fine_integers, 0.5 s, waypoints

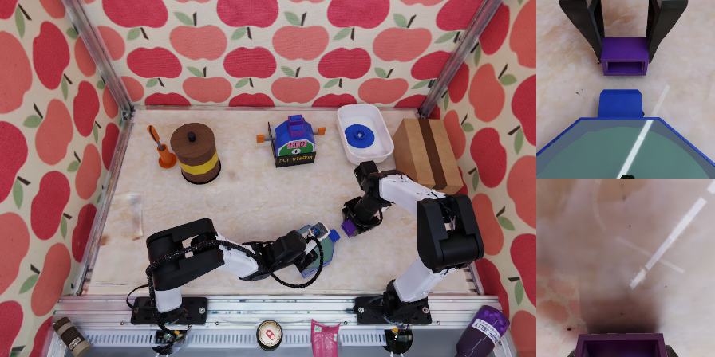R 243 -223 25, -12 19 -98, -88 -48 1, 46. L 177 -104 55, 42 -74 -53, -87 -50 1, 0. Camera -141 50 963, 51 -1 -86, 0 -100 1
24344,-22259,2533,-26044,15384,2979,4556,17671,-10430,5523,20643,-11854,11394,0

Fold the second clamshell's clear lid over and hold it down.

23720,-20682,2471,-25796,15341,3169,0,17275,-9354,3672,20991,-12245,10969,0
